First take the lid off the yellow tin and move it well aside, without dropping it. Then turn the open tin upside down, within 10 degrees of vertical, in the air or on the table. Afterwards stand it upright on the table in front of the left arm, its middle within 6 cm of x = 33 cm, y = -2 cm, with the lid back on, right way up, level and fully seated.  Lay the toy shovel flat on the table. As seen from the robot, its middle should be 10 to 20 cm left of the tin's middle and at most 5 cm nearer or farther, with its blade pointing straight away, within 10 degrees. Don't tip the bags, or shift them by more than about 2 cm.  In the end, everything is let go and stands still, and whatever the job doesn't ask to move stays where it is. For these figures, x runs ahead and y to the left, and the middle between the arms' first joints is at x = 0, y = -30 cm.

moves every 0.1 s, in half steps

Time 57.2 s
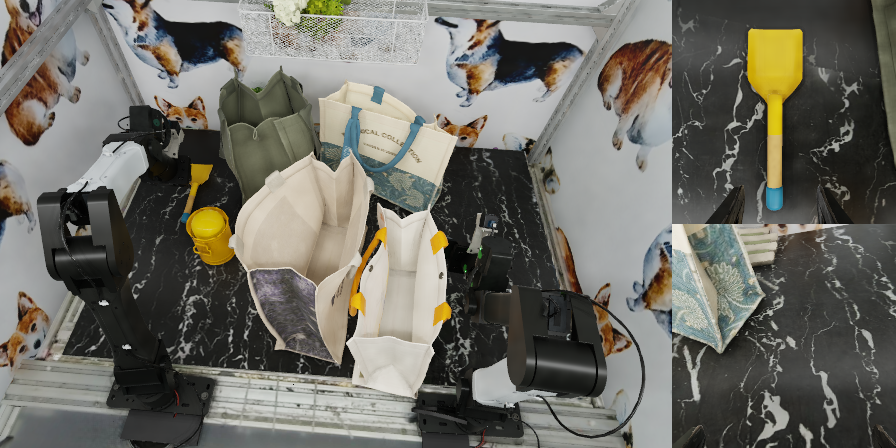C556 R581707379505546589599511488094 L410696415502588548600499497041

L493532554508496499500
L495528544510496500500
L493532543510496500500
L494538536506496499500
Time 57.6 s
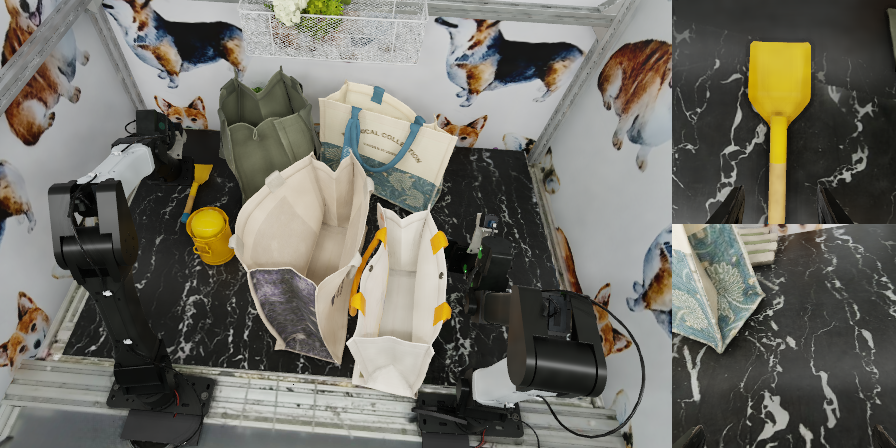C556 R581707379505546589599511488094 L410702420501586550600499499041

L495538528
L497534518
L498530512
L499526508
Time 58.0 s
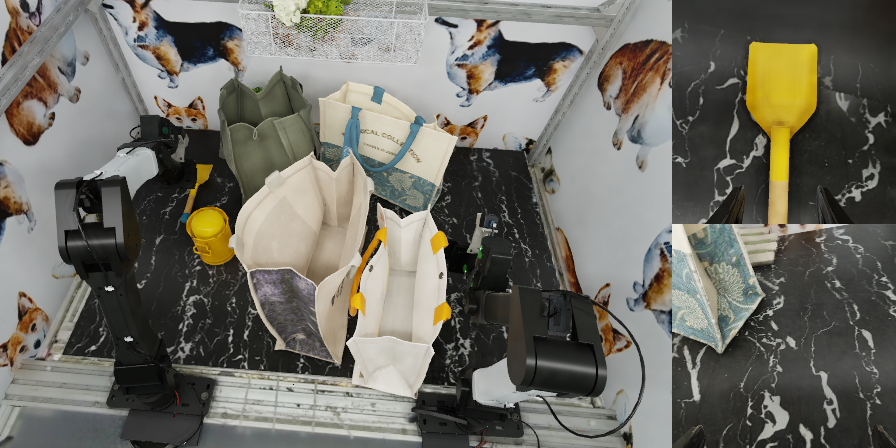C556 R581707379505546589599511488094 L409706422501586551600499500041

L499526508
L499526508
L499528508
L499526506
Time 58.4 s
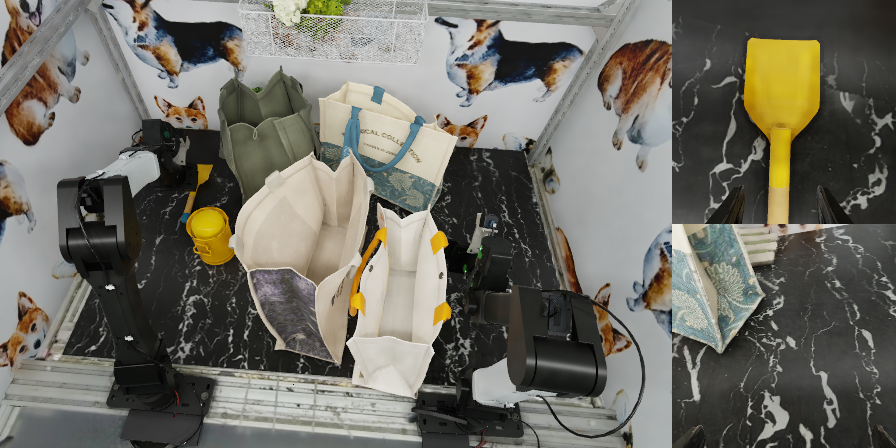C556 R581707379505546589599511488094 L409709422501586551600499500041

L499520506
L499514506
L499510506
L499508504
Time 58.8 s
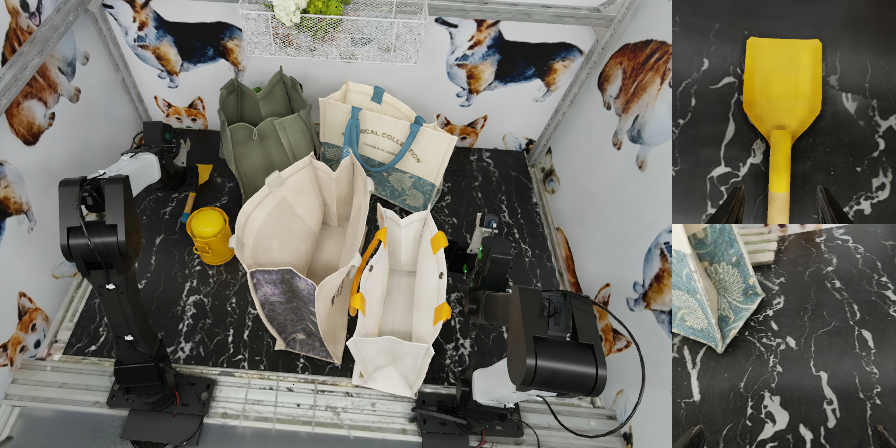C556 R581707379505546589599511488094 L409710423501586552600499500041

L500508502
L500506502
hold
hold
L500516502500502500500
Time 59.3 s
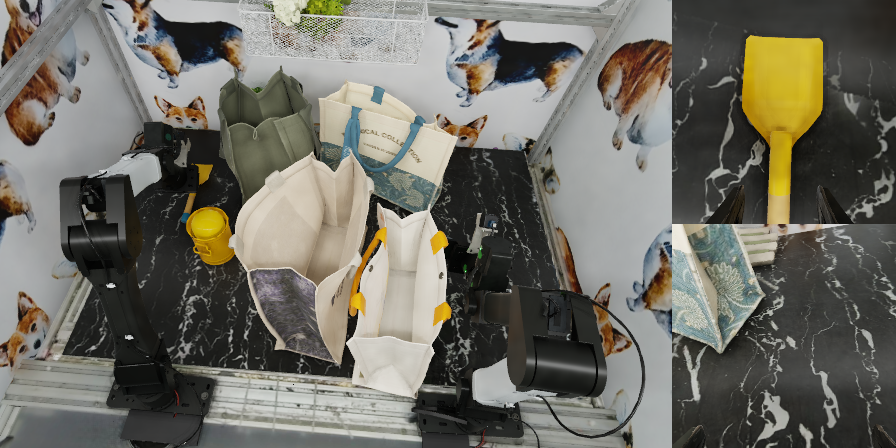C556 R581707379505546589599511488094 L409711423501586552600499500041

L498526502500504500500
L498534500
L498530500500506500500
L500522502502506500500
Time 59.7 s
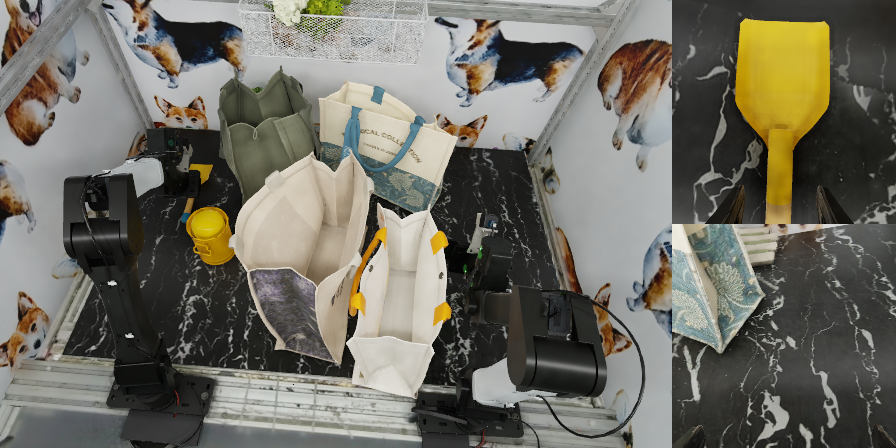C556 R581707379505546589599511488094 L409716422501586551600499500041

L499516504502506500500
L499516504502506500500
L499518504
L500520502
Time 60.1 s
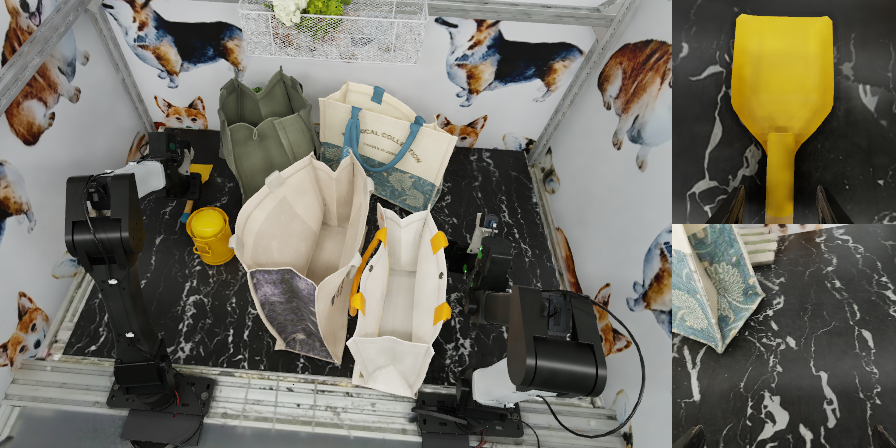C556 R581707379505546589599511488094 L409719423501586551600500499041

L500514500
L500508500
hold
hold
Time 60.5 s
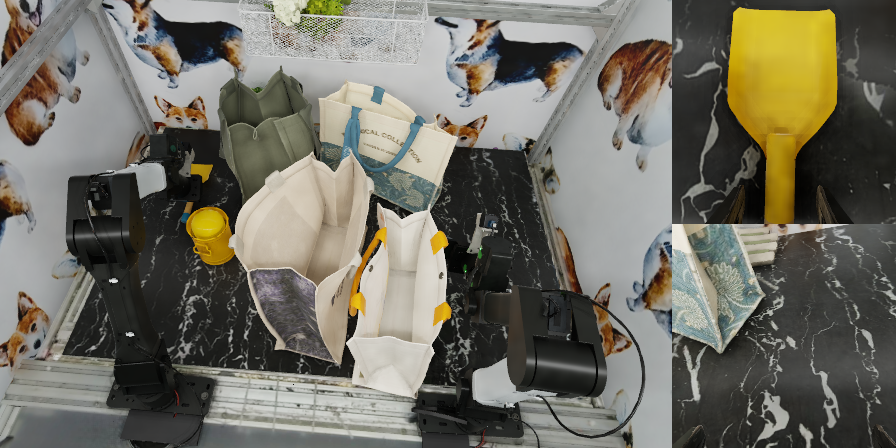C556 R581707379505546589599511488094 L409720423501586551600500499041

hold
hold
hold
L498502500500500500494
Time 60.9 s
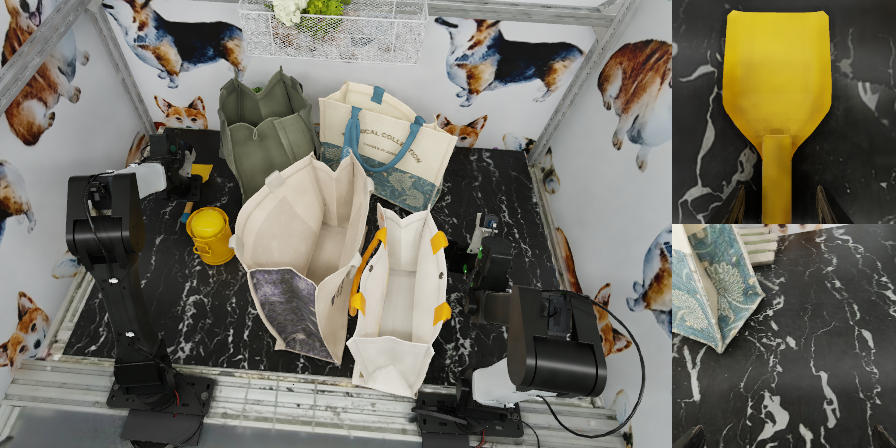C556 R581707379505546589599511488094 L409720423502586552600500497039

L498502500500500500494
L498502500500500500488
L498500500500498500488
L498500500500498500488
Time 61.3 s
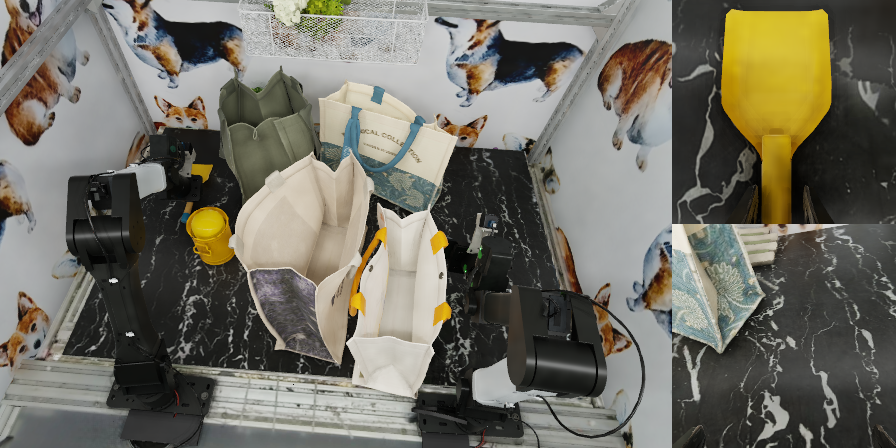C556 R581707379505546589599511488094 L410720423502586552600500497024

L498500500500498500488
L498500500500498500488
L498500500500498500490
L498500500500498500491
